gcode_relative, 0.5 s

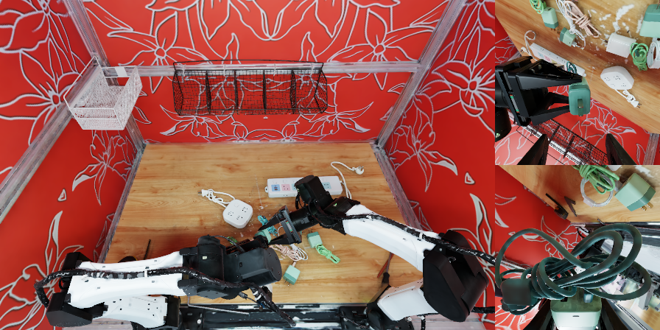R 185 16 192, -22 88 -42, -74 -44 -52, 41. L 135 50 250, 68 -31 -66, -10 86 -50, 55. Camera -134 63 880, 65 1 -76, -1 -100 -1

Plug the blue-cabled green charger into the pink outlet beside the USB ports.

T1 G91 G1 X-0.1 Y0.2 Z-0.2 A-0.1 B0.0 C-0.1 S0.0
T2 G91 G1 X0.0 Y0.0 Z0.0 A0.0 B0.0 C0.0 S56.4
